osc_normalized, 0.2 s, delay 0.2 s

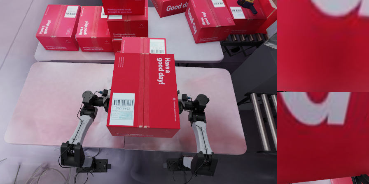R 331 -176 362, 18 98 0, 98 -18 0, 95. L 336 93 352, -3 -100 0, -99 3 12, 95. Camera -17 0 1248, 42 -1 -91, -1 -100 1

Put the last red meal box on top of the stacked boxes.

[0.017, -0.002, -0.011, 0.005, 0.030, -0.003, -0.97, 0.004, 0.001, 0.001, 0.002, -0.032, -0.003, -0.97]
